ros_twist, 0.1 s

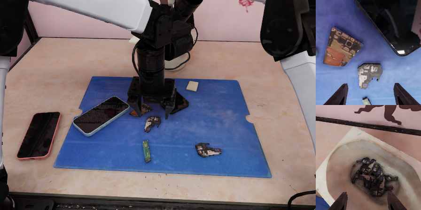R 548 -9 136, 59 30 -75, 27 -95 -17, 54. L 254 26 43, 0 -1 -100, -10 -100 1, 62. Camera -154 -1 445, 74 3 -68, 4 -100 0

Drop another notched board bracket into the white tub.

right_twist: {linear: {x: 0.003, y: -0.004, z: -0.001}, angular: {x: -0.01, y: -0.02, z: -0.02}}
right_gripper: {position: 0.055}
left_twist: {linear: {x: 0.002, y: -0.004, z: 0.003}, angular: {x: 0.00, y: 0.00, z: 0.00}}
left_gripper: {position: 0.062}
